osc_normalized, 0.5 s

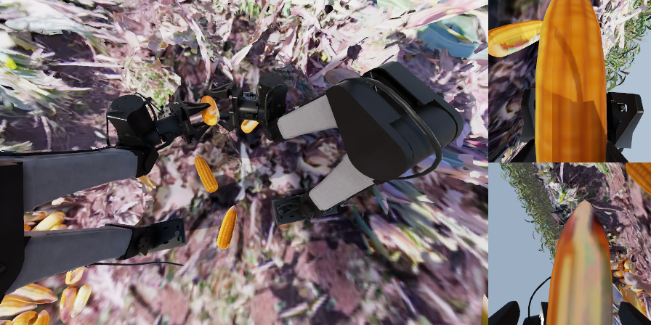R 350 -3 287, 39 90 -19, -47 2 -88, 80. L 315 17 299, 37 -90 -22, 51 0 86, 50. Camera 48 -14 715, 24 -11 -96, -18 -98 7

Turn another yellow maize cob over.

[-0.046, -0.184, 0.055, 0.000, 0.005, -0.010, -0.76, -0.215, -0.009, -0.022, 0.163, -0.140, -0.119, 0.23]
